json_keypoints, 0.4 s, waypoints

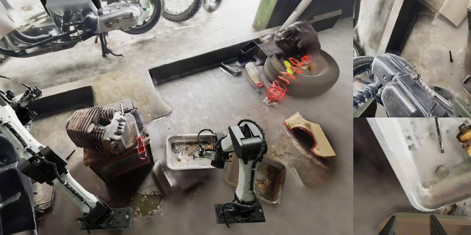R 283 -251 -232, 9 1 -100, 94 -34 8, 37. L 381 602 195, 57 21 -79, -52 -65 -55, 85. Camera -143 -3 865, 56 -3 -83, -4 -100 0
{"right": {"points": [272.9, -252.0, -112.4, 256.7, -241.3, -234.2, 310.3, -260.9, -229.6]}, "left": {"points": [312.2, 576.7, 289.7, 353.5, 568.3, 165.7, 407.9, 636.6, 223.4]}}

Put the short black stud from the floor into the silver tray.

{"right": {"points": [224.5, -296.6, -101.5, 220.3, -294.1, -224.9, 272.1, -317.7, -213.5]}, "left": {"points": [349.8, 584.1, 269.6, 380.8, 597.9, 144.6, 443.3, 643.9, 203.0]}}
